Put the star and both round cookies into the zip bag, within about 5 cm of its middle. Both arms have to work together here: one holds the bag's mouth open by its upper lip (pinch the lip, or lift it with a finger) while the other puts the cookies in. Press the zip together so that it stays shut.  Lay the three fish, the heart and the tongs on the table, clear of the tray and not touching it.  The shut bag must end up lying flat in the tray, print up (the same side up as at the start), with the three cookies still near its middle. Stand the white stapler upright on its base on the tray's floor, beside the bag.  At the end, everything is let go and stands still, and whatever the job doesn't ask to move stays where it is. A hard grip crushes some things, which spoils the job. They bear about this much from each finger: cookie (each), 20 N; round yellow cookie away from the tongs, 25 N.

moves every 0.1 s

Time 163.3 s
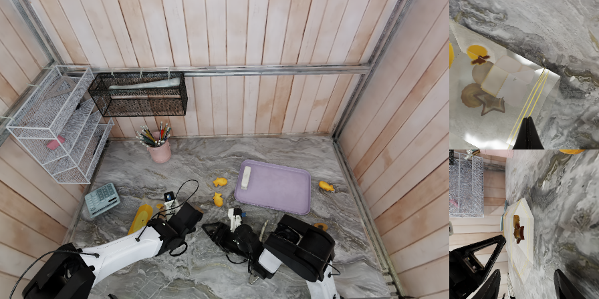C550 R475711332419530550531595493057 L451708340487579560595492530000

L499521495495502503500
L498521495495502504500
L498521494495502504500
L498521494495502504500
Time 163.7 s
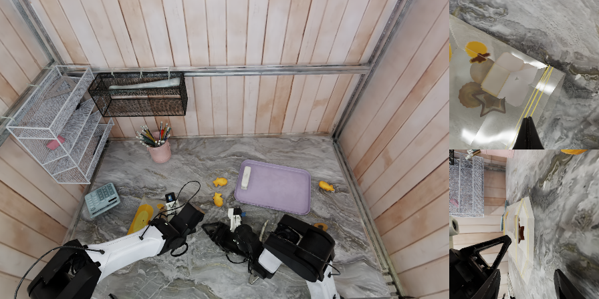C550 R475711332419530550530595493057 L450710339486580558595495530000

L498520494495502503500
L497520494495502503500
L497520494495502504500
L498519494495502503500
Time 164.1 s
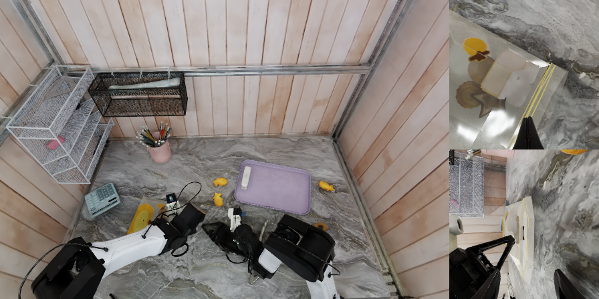C550 R475711332419530550530595494057 L450712339485581557595497530000

L498517494496502503500
L498515495496502502500
L498514495497502502500
L498514495497502502500
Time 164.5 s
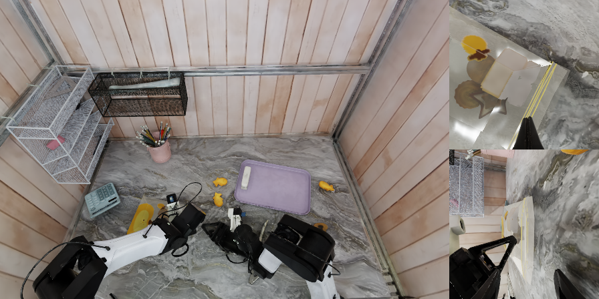C550 R475711332419529550530595494057 L450713339484581557595497530000

L498514494496502502500
L498512495496502502500
L498508496497502501500
L499504498
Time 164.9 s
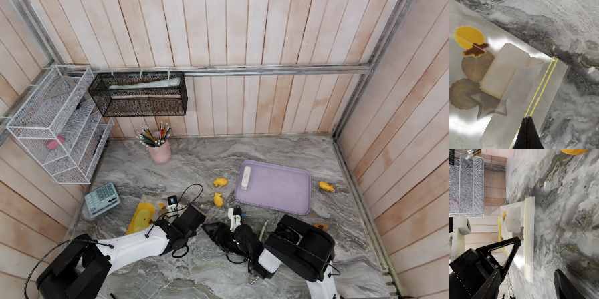C550 R475711332419529550530595494057 L450715338484582555596499529000

L499503497
L500503497
L499503497
L498502497
